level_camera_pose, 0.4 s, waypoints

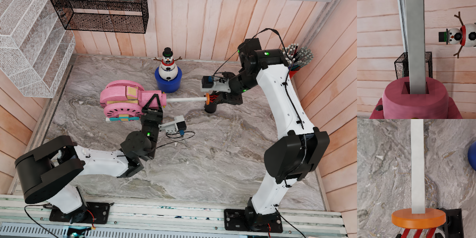R 139 621 444, -53 84 11, -6 -17 98, 27. L -64 616 424, 14 -15 98, -6 98 16, 60. Camera 853, 2 86 50, 100 -2 0
R535655361447584511494483598027 L484654356514485598494598516060

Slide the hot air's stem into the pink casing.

R529654360447584513497483598014 L484653356514484598495598517047
